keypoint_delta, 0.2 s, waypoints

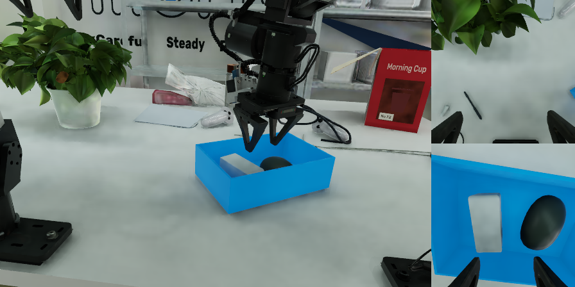R 93 182 505, -7 99 15, 83 -3 56, 58. L -309 -25 607, 4 89 46, 99 1 -11, 94. Camera 281, 2 35 94, 100 -4 0

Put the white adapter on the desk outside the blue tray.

R474503506496497502486500501
